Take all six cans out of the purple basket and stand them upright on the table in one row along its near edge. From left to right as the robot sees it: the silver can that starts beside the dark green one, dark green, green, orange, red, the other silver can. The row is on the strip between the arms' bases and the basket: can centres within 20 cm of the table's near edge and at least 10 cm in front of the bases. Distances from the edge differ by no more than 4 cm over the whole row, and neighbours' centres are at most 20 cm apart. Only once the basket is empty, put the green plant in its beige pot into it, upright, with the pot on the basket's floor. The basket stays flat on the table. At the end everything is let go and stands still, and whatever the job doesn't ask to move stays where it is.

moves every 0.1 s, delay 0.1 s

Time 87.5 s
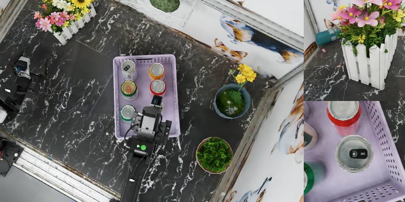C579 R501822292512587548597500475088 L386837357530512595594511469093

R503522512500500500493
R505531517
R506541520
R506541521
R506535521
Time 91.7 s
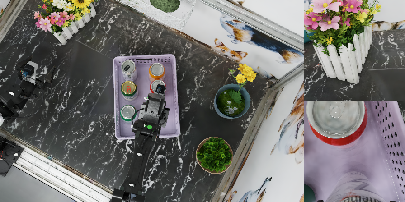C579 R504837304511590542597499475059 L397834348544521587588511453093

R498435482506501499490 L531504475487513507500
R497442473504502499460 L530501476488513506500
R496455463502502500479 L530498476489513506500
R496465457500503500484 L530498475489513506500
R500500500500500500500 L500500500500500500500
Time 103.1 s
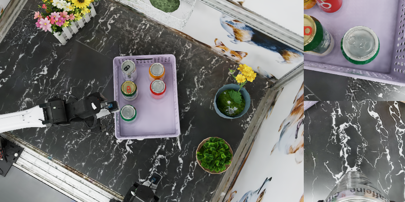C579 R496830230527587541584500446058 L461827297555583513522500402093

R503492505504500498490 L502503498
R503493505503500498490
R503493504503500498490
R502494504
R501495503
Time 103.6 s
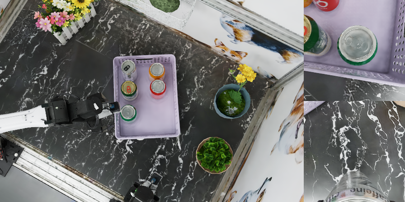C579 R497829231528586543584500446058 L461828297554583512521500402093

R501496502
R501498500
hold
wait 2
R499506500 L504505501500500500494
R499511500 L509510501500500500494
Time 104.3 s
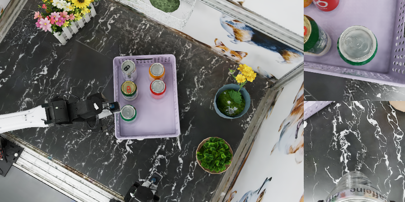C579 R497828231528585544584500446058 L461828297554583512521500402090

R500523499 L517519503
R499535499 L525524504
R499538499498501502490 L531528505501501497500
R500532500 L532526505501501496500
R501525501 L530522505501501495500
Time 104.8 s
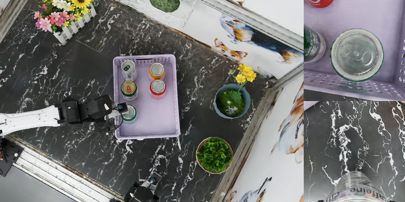C579 R497837231528585544585500447058 L468841298551586511521500402087

R501519502 L525512504501500495500
R501517501 L522508504501500494500
R501515500 L519505503501500495500
R501514499 L517506503501500495500
R501514499 L515507503501500496500
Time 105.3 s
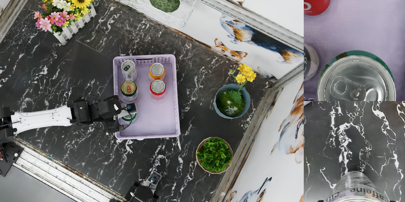C579 R497841232528584546585500447058 L474848299552585511521500402087

R501513499 L512506502501500497500
R500512498 L510503502
R500511498 L510502502501500497500
R500511498 L510502502501500497500
R500512498 L510504502
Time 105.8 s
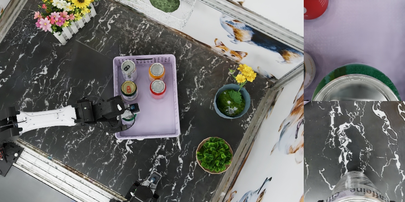C579 R497842232528584546585501447058 L476851300553584511521500402087

R500512497 L509504502
R500511497 L508502502
R500510497 L506499501
R500509497 L506498501
R500509497 L505497501
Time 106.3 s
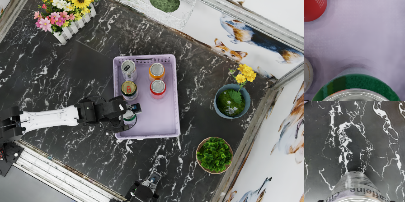C579 R497843232528584546585501447058 L478852300553584511521500402087

R500509497 L505498501
R500508498 L504498501
R501504499 L503499501
R501502499
hold
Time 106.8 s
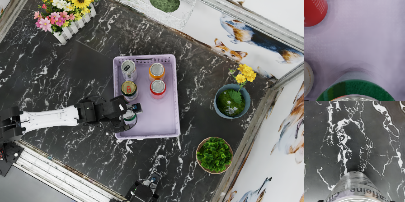C579 R497845232528585545584501446058 L479852300555583511521500402087

hold
hold
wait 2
R499501499499500501514 L499500500500500500460
R499501499499500501514 L499500500500500500460
R499501499499499501513 L499500500500500500460
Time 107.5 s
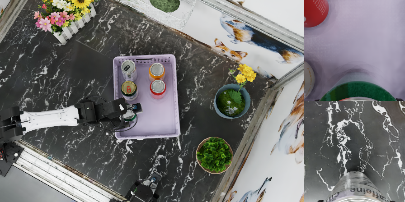C579 R497844232529584546584501446070 L479852300555583512521500402065

R498503497 L499500499500501500460
R497504496497499502500 L499500499500501500460
R496504497497499502500 L499500499500500500460
R496497497497499502500 L499494499
R496491497497499502500 L499488499
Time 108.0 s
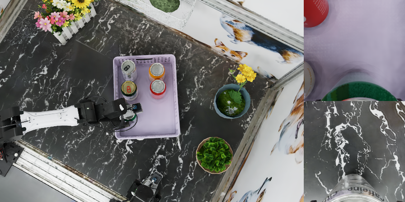C579 R498845232529584545584500445070 L479852300555583512521500402065

R497477498 L499474499
R498465500 L500460499
R501453506 L502440500
R503448511499498501500 L505424501500500496490
R509454523499497501500 L502418501501500496490
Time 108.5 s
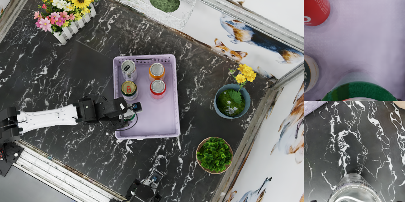C579 R499829234529584545584500446070 L479840300553584511521500402065

R513463533499496501500 L497421500
R515481538499496501500 L484438499
R516489542501496500500 L473453497
R515493540503496499500 L468466497499499504490
R515492543505496498500 L460474496
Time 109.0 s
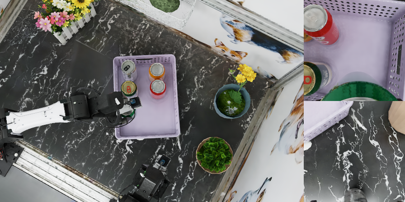C579 R505823247525587542586500449070 L477820299552585511520500402065

R515492546506495497500 L456472495501499497490
R514493546506495497500 L454470495501499493490
R511494547506494497500 L459467493502500489490
R508492549507494497500 L469469494503500485490
R507492549507493497500 L473477493503500485490
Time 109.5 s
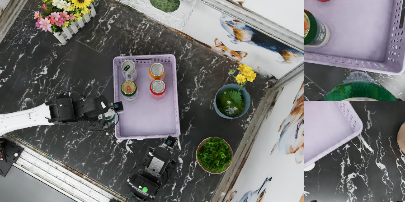C579 R510825263523587544589500454070 L457823295545589509520500402065

R504494550506493497500 L475485489503502487490
R501495550506493497500 L478488485503503487490
R498495549506492498500 L481488481503504487490
R496495548506493498500 L483487476503506487490
R494494548506493498500 L485487475502507487490
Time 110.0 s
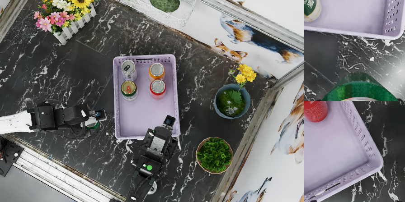C579 R510826280519586548593500462070 L443830288545589507516500401065

R492495548505492498500 L487488475502507487490
R490495548505492498500 L488490472502508488490
R490496545505493498500 L490491471501509488490
R490496541504494499500 L493490473501508488490
R492496533504495499500 L497487481501506489490
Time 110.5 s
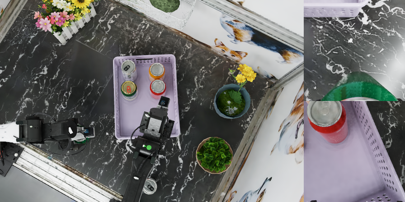C579 R506828296515584551596500472070 L434836275547588501504499400065

R494496528504496499500 L500485485501505489490
R494496524503497499500 L502484488501504489490
R494496523503497499500 L501485488501504489490
R494496521503497499500 L501485490500503490490
R495497517502497499500 L503484493500502490490
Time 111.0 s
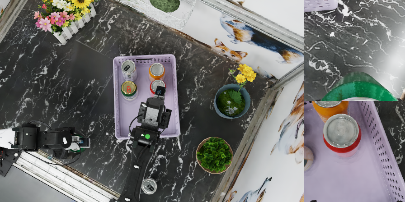C579 R504828304513584553597501476070 L431838269548588498497499400065

R496496514502498499500 L505482496500501490490
R497496514502498499500 L505482495500501490490
R496497513 L504483494500502490490
R496498514 L503484494500502490490
R496498514502498499500 L503484495500502491490
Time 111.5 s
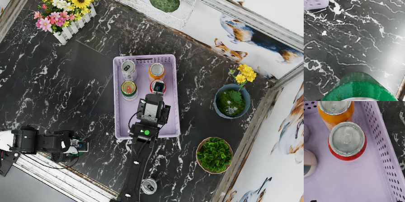C579 R503828307512583554597500477070 L430839266549587497494499400065

R497497511 L505482497500501491490
R498497509 L506481499500500490490
R498496508 L506480500500500490490
R498496508 L506480501500499490490
R498496507 L507480501500499491490
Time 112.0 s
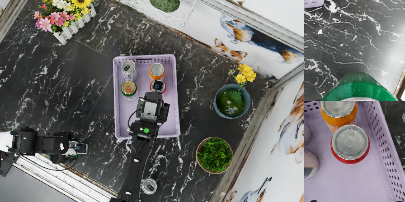C579 R502828308512583554598500478070 L429840265549587496493499400065

R499496507 L507481501500499491490
R499497506 L506483501500500492490
R500499504 L505488501500500494490
L503495501
hold
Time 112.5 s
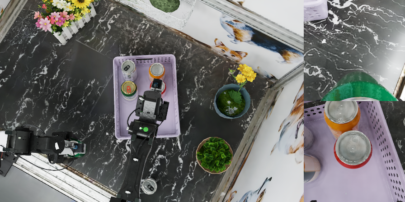C579 R502827310512582556598500479070 L431834265556583496493499400065

hold
L500502500
hold
R501505504500500500519 L500507500
R502510508500500501518 L500512500
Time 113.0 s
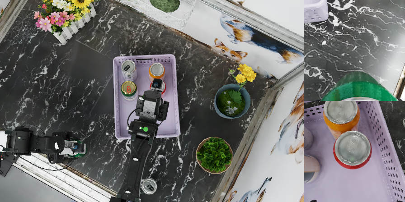C579 R502827310512582556598500479079 L431835265556583496493499400065

R503520516500500501510 L500523500
R504528521 L501529500
R505532526 L502530500
R505532526 L504525500
R505527525 L507520500
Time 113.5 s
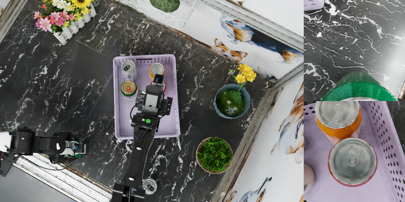C579 R504840318511584553598500479088 L429845265555584496493499400065

R504517520 L508514499
R503512518503500500500 L507512499
R502509515 L505511500
R502510513 L503511500
R501511510 L502511500
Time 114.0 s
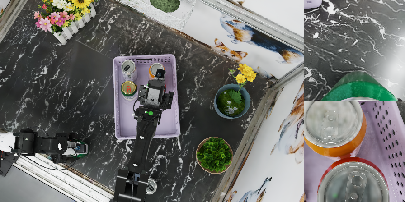C579 R505847324512583555598500479088 L430849265557582496493500400065

R501510508 L502510499
R501506506 L502509499
R501505506 L501508500
R501506506 L500508500
R501508506 L500509500
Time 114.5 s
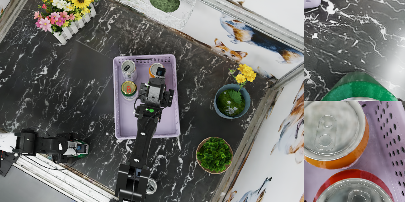C579 R506849327512582555598500479088 L431850265557582496493500400065

R500509504 L500509500
R500507502 L500508500
R500503501 L500507500
L500507500
L500507500
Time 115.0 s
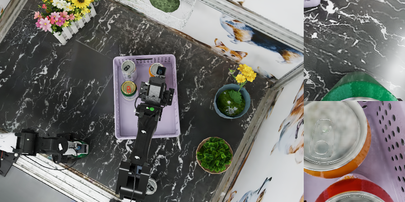C579 R506851328512582555598501479088 L431851265557582496493500400065

L500506500
R499502500 L499504500
R499502500
hold
hold
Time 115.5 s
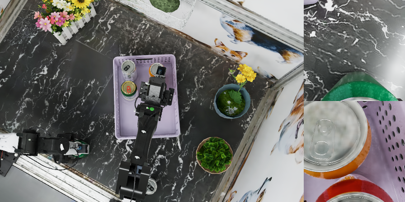C579 R506851328512582555598501479088 L431852265556583496493500400065

hold
hold
hold
R500500500500500500460 L500501500500500501514
R500500500500500500460 L500501500500500501514
R500500500500500500460 L500501500500500501513
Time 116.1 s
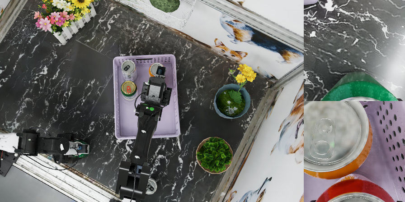C579 R505852328511582555598501479066 L432852265558582496493500400078

R501500500500500500460 L496503500
R501500500500500500460 L495504500500500503500
R501500500500500500460 L495504500500500504500
R501493499 L495500500500500504500
R501486498 L496494500
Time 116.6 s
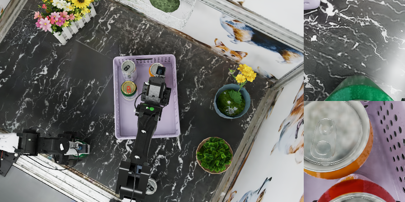C579 R505852328511582555598501479066 L432852265557582496493500400078

R500471496 L498482500
R501457495501501500490 L498474500
R499436490503502499490 L499463503500498500500
R497418486505502499490 L498455506500497499500
R498425487507502498490 L497465505
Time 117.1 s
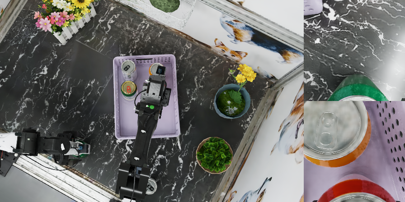C579 R505846324510587549598501479066 L433842265556582496493500400078

R492422475508502498490 L499467511500494500500
R487425463508503498490 L500470519500491501500
R483436455506503498490 L505472525501488501500
R481448452506503499490 L508479526501487500500
R483462452505503499490 L507490525501487501500
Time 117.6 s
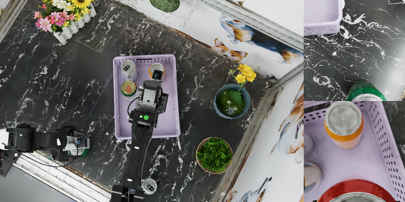C579 R500825313512585552597500477066 L437828270561579501502500400078

R489475465504503499490 L502499519500490503500
R490480467504503499490 L504498520500490501500
R489481466506503499490 L508495522500489499500
R486480458506503499490 L511495525500487498500
R489476468508503498490 L509495520501490498500
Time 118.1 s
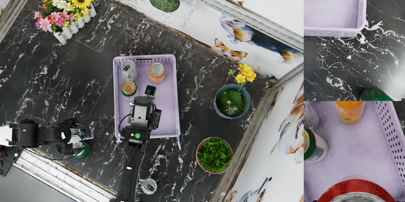C579 R494825298512587549597500476066 L440827277559580508513500401078

R489476470508503498490 L510496521501490498500
R489483468508503498490 L513496523501489497500
R487490460506503498490 L517496527501487496500
R491488469506503499490 L514495522501489496500
R492488470507502499490 L514495522501490495500
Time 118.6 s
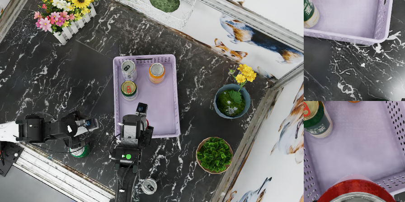C579 R487823284512586550597500476066 L444828285558580516525501403078

R492492469507502499490 L516494525501489495500
R488499461506502498490 L518494529502487494500
R491495471506502499490 L515495524502489495500
R492497472507502499490 L515496523502490495500
R493501471506502499490 L516495526501489495500
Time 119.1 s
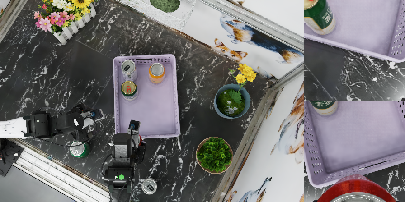C579 R482825271512585551597500477066 L449829292558579522535501406078

R489507464505501498490 L520494531502487494500
R493501474506501499490 L515495525502489495500
R494502474506501499490 L515495525502490495500
R495506472506501499490 L515495526502489495500
R492509468505500499490 L517495529502489495500
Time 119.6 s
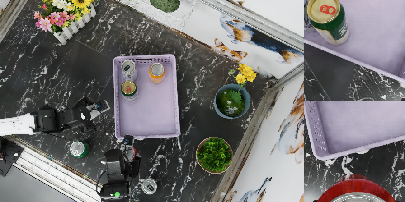C579 R477830259510584553598500481066 L454829300557576530545501411078

R494507472504500499490 L514496526502490495500
R498504478504501499490 L512496522502491496500
R500504483504502499490 L510495519502492496500
R501504485504502499490 L510495518502492496500
R502503487504502499490 L508496517501493496500
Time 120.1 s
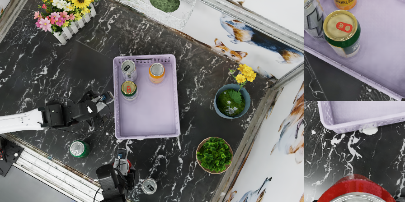C579 R472834249506584553599501487066 L459829306556575536552501415078

R503501490504503499490 L507496515501494497500
R504500493504503498490 L505496513501495497500
R504499495505503498490 L505496512502495497500
R504499495505502499490 L505497512502495498500
R504501494504502499490 L505497512501495498500
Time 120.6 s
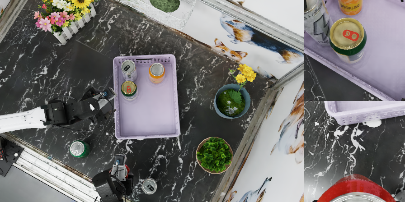C579 R471835245505584554599501489066 L460829309556574538555501417078

R504501494504502499490 L505497513501495498500
R504499496504502499490 L503497511501496498500
R505498499505503499490 L502497509501496498500
R507497501505504499490 L502498507501497498500
R507497502505503499490 L502498507501497498500
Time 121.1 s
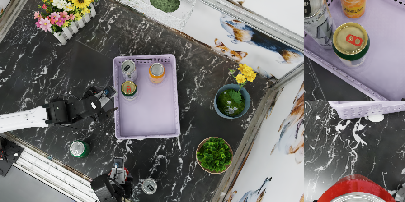C579 R470836243504584554599501490066 L461829310556573539557500418078

R506496502505503499490 L502498507501497498500
R506496502505503499490 L501498507501497499500
R505496502504502499490 L501498506
R504498502503502499490 L501498504
R502499502 L501498502
